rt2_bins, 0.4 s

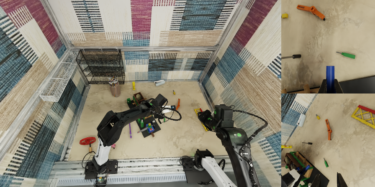R 217 -305 256, 73 0 -68, -52 -64 -56, 24. L 323 -103 127, 34 -45 -82, -93 -7 -35, 11. Camera -111 61 889, 62 -2 -78, -3 -100 0

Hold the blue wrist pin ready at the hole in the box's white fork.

0 128 128 128 128 128 128 186 128 135 132 129 126 127 255
